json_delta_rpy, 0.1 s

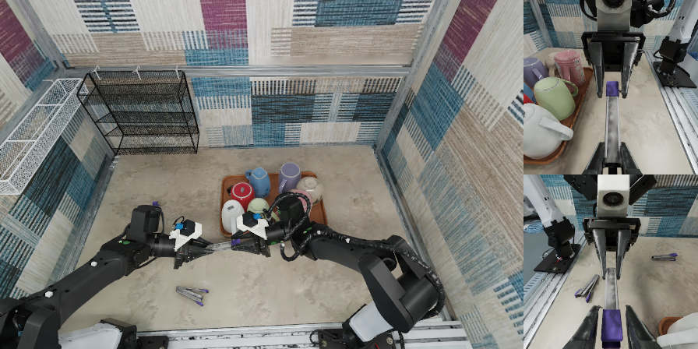R 227 13 169, -8 96 -25, 100 8 -2, 27. L 219 88 155, 7 -93 -36, -100 -9 3, 16. Camera -123 -58 883, 64 -1 -77, -3 -100 -2

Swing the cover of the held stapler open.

{"right": {"grip": 0.23}, "left": {"grip": 0.00}}
